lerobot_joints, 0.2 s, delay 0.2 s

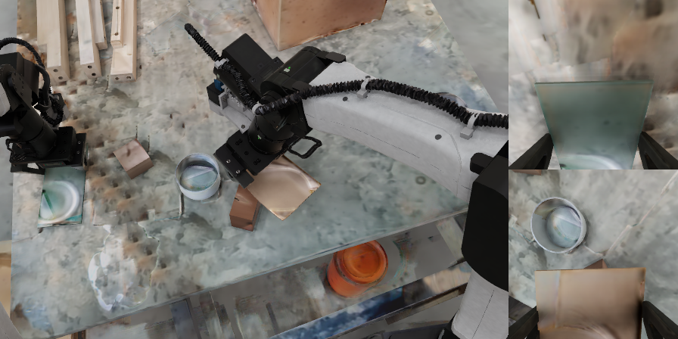R joints 38 109 88 -54 -5 2, 324 -29 118, 16 23 -96, 61 -79 -8, 90. L joints 4 126 91 -55 0 7, 410 327 13, 0 0 -100, -5 -100 0, 79. Camera 2 1 718, 45 -5 -89, -13 -99 -2
{"right_j1.pos": 37.9, "right_j2.pos": 108.8, "right_j3.pos": 88.3, "right_j4.pos": -53.7, "right_j5.pos": -4.6, "right_j6.pos": 1.5, "right_grip.pos": 96, "left_j1.pos": 3.9, "left_j2.pos": 126.1, "left_j3.pos": 91.4, "left_j4.pos": -55.4, "left_j5.pos": 0.2, "left_j6.pos": 6.5, "left_grip.pos": 84}

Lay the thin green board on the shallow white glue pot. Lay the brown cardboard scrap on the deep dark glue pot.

{"right_j1.pos": 21.8, "right_j2.pos": 99.3, "right_j3.pos": 80.3, "right_j4.pos": -52.3, "right_j5.pos": -3.1, "right_j6.pos": -3.3, "right_grip.pos": 89, "left_j1.pos": 3.8, "left_j2.pos": 126.2, "left_j3.pos": 91.4, "left_j4.pos": -55.7, "left_j5.pos": 0.1, "left_j6.pos": 6.4, "left_grip.pos": 78}
